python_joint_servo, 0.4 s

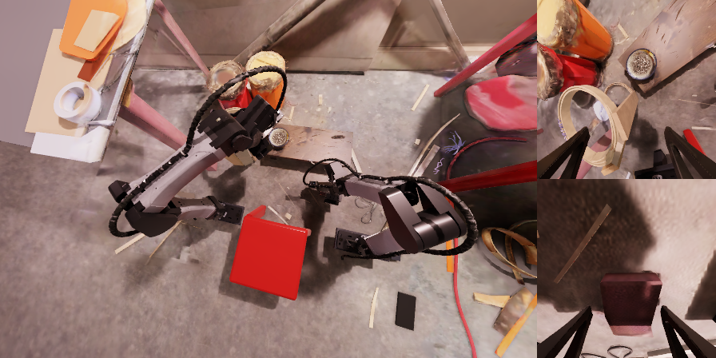R joints 34 109 38 -19 0 -55, 202 -178 -77, 0 -1 -100, 100 -3 0, 87. L joints -35 85 81 -67 -18 9, 296 167 213, 44 7 -89, -58 -74 -34, 93. Camera 67 19 730, 17 14 -98, 21 -97 -11
right.servo_j([0.585, 1.906, 0.667, -0.340, 0.006, -0.959])
right.gripper.move(0.087)
left.servo_j([-0.612, 1.487, 1.420, -1.162, -0.320, 0.157])
left.gripper.move(0.093)

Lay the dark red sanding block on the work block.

right.servo_j([0.586, 1.904, 0.662, -0.338, 0.005, -0.957])
right.gripper.move(0.047)
